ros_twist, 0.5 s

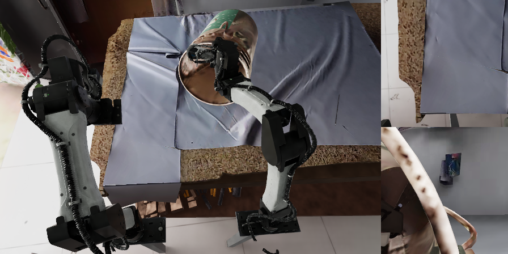R 585 -105 312, 100 -3 -6, 5 -6 100, 14. L 274 276 312, 47 -1 -88, 0 -100 1, 94. Camera -117 46 853, 53 -4 -85, -7 -100 0

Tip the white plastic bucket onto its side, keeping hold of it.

right_twist: {linear: {x: 0.089, y: -0.014, z: 0.019}, angular: {x: 0.03, y: -0.06, z: -0.03}}
right_gripper: {position: 0.000}
left_twist: {linear: {x: 0.000, y: 0.000, z: 0.000}, angular: {x: 0.00, y: 0.00, z: 0.00}}
left_gripper: {position: 0.094}
